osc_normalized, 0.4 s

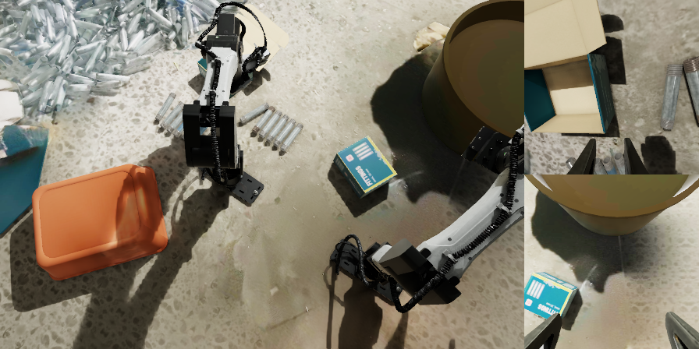R 279 -277 309, 50 -2 -87, 0 -100 2, 94. L 215 365 112, 27 15 -95, -35 -91 -24, 27. Camera -217 -36 983, 27 19 -95, 58 -82 0

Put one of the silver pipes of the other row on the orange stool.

[0.000, 0.000, 0.000, 0.000, 0.000, 0.000, -1.00, -0.111, -0.377, -0.279, -0.135, 0.089, -0.070, 0.39]
